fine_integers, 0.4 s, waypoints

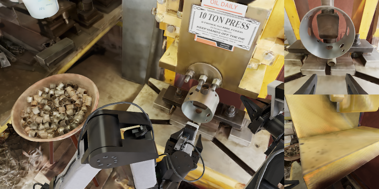R 444 -156 223, 51 86 -1, 86 -51 -3, 0. L 356 -48 79, 99 -1 -12, -1 -100 -1, 51. Camera -87 -100 757, 59 30 -76, 45 -89 0
44424,-15641,22332,-16005,-8888,-15641,0,35614,-4841,7946,-23469,240,-20804,5097

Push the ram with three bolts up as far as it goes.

44572,-15446,25299,-15732,-9409,-16347,0,35605,-4838,7916,-23468,247,-20789,5042
